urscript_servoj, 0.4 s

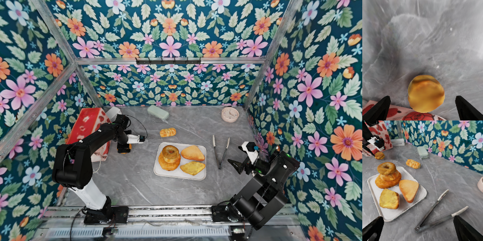R joints -52 72 50 -85 -70 -108, 216 -320 214, 66 67 -35, 71 -71 -1, 92. L joints -8 99 68 -45 -1 77, 360 260 76, 22 1 -97, -97 -8 -22, 87. Camera -115 -55 884, 63 -1 -77, -1 -100 0
servoj([-0.9148, 1.2546, 0.8683, -1.4758, -1.2239, -1.8859]) # right
rq_move(2) # right
servoj([-0.1322, 1.7343, 1.1955, -0.7848, -0.0257, 1.3449]) # left
rq_move(15) # left

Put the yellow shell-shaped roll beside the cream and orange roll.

rq_move(0) # right
servoj([-0.0520, 1.6346, 1.1573, -0.8035, 0.0040, 1.4652]) # left
rq_move(12) # left
